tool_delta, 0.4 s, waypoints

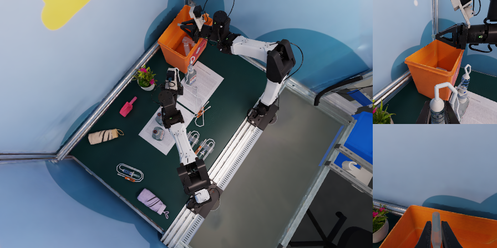R -15 658 601, -94 7 35, 35 0 94, 10. L -55 683 362, 11 12 99, 99 -1 -11, 17. Camera 941, 0 98 18, 100 0 0

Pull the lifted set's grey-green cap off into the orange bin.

R500500500500500500493 L500500500500500500483
